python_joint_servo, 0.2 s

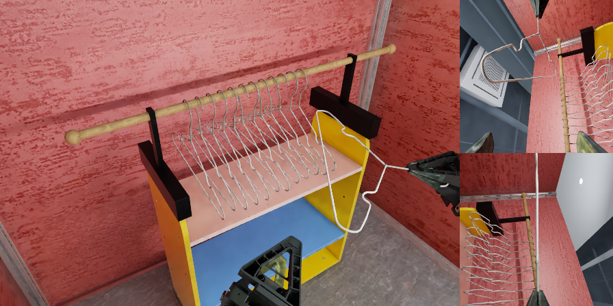R joints 33 74 116 -31 -22 -84, 227 -76 630, 56 81 18, -8 -16 98, 2. L joints 9 60 88 13 68 71, 206 177 611, 43 -87 25, 40 -6 -91, 69. Camera -2 351 952, 73 -37 -57, -47 -88 -3
right.servo_j([0.578, 1.284, 2.019, -0.534, -0.378, -1.464])
right.gripper.move(0.002)
left.servo_j([0.153, 1.056, 1.542, 0.230, 1.179, 1.233])
left.gripper.move(0.069)

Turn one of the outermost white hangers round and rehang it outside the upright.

right.servo_j([0.580, 1.299, 2.032, -0.520, -0.372, -1.476])
right.gripper.move(0.000)
left.gripper.move(0.070)
